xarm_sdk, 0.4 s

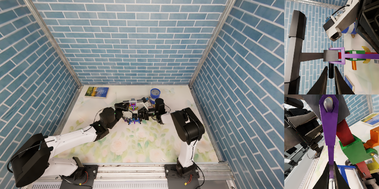R 313 -18 142, -13 99 -5, 82 8 -57, 10. L 352 27 227, 87 -47 -14, -17 -1 -99, 17. Camera -53 -58 801, 64 -1 -77, -1 -100 1
right.set_servo_cartesian([313.2, -17.8, 142.1, -95.0, -55.3, 11.4])
right.set_gripper_position(98)
left.set_servo_cartesian([352.3, 27.0, 226.7, -98.2, -5.3, -117.7])
left.set_gripper_position(156)

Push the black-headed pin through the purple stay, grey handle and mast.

right.set_servo_cartesian([315.0, -19.9, 142.2, -95.0, -55.3, 10.9])
right.set_gripper_position(225)
left.set_servo_cartesian([354.4, 31.3, 225.9, -98.1, -5.2, -116.6])
left.set_gripper_position(252)
